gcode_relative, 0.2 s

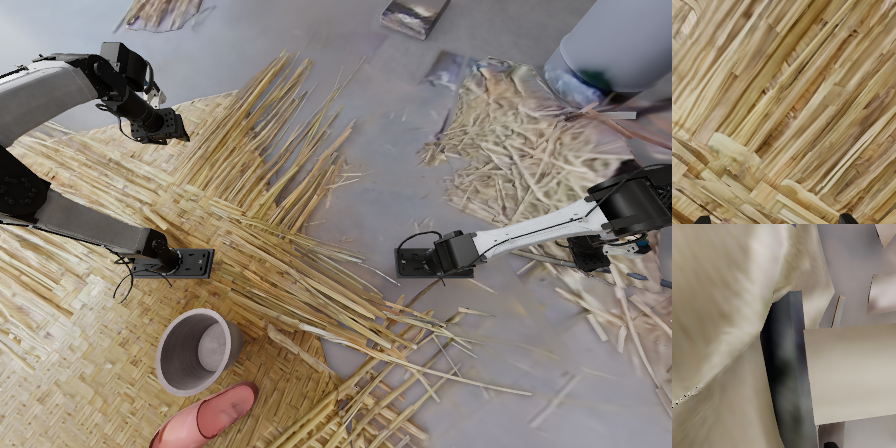R 9 -877 22, -36 -56 -75, -93 25 26, 32. L 328 363 222, 24 6 -97, 20 -98 -1, 59. Camera -128 -91 746, 36 0 -93, 0 -100 0

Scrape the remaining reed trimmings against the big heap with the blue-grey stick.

T1 G91 G1 X1.7 Y0.0 Z-1.0 A0.0 B0.2 C0.5 S0.0
T2 G91 G1 X0.0 Y0.0 Z0.0 A0.0 B0.0 C0.0 S59.7
